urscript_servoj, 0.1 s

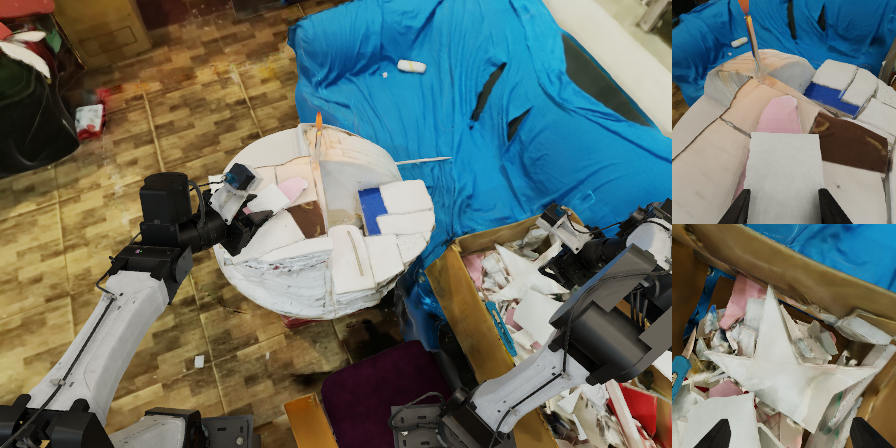R joints -50 115 81 -54 -23 -88, 293 -480 237, 32 22 -92, 62 -79 3, 73. L joints -7 77 51 -11 33 28, 364 91 381, 59 -62 -51, -76 -65 -8, 41. Camera -10 -32 1044, 45 -1 -89, -5 -100 -1
servoj([-0.8794, 2.0067, 1.4217, -0.9469, -0.3954, -1.5438]) # right
rq_move(58) # right
servoj([-0.1277, 1.3523, 0.8874, -0.1945, 0.5785, 0.4831]) # left
rq_move(144) # left

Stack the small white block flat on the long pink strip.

servoj([-0.8781, 2.0378, 1.4120, -0.9486, -0.4095, -1.5510]) # right
servoj([-0.1245, 1.3424, 0.8711, -0.1860, 0.5901, 0.4800]) # left
rq_move(255) # left
